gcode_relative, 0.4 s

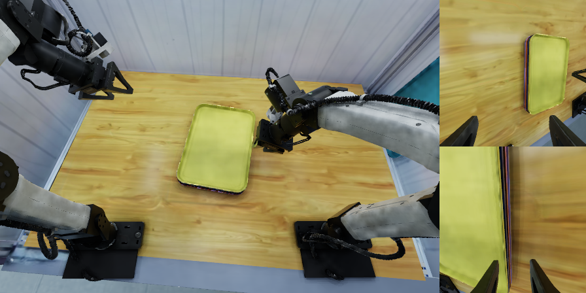R 243 -126 68, 6 33 -94, -19 -92 -33, 34. L 326 260 214, 18 -51 -84, -17 -86 48, 76. Camera -33 0 615, 45 0 -89, 0 -100 0

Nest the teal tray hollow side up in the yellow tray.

T1 G91 G1 X-3.6 Y-48.4 Z8.6 A-8.1 B-6.4 C-7.6 S34.3
T2 G91 G1 X0.0 Y0.0 Z0.0 A0.0 B0.0 C0.0 S76.4
